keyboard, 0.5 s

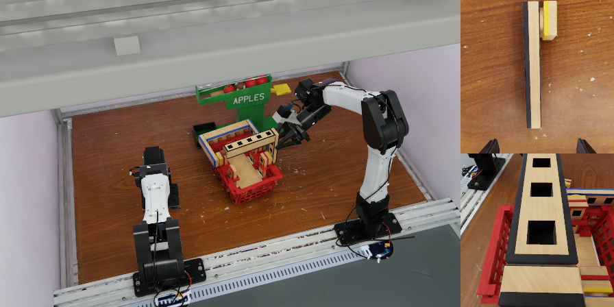R 157 995 950, -77 51 -38, -44 2 90, 31. L -186 1077 766, -4 95 31, 99 -1 14, 57. Camera 1164, 1 74 67, 100 -1 0

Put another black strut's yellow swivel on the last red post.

R> x31 L> a2 f25 w6 x1
